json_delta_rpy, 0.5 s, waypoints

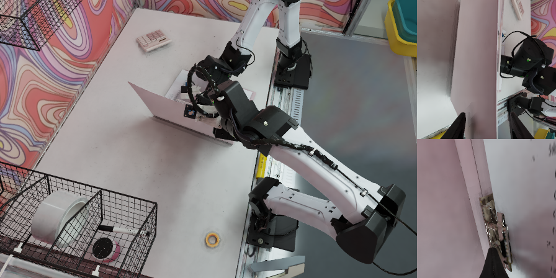R 267 46 23, 27 69 -67, -26 -61 -75, 0. L 173 132 213, 38 -63 -68, -4 -75 67, 49. Camera 101 560 810, 13 -49 -86, -97 -25 0

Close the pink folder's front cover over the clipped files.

{"right": {"position": {"x": -2.1, "y": -2.9, "z": -3.8}, "rotation": {"roll": -0.8, "pitch": 0.9, "yaw": 0.1}}, "left": {"position": {"x": 10.2, "y": -7.7, "z": 34.2}, "rotation": {"roll": -3.9, "pitch": -6.4, "yaw": -0.1}, "grip": 0.52}}
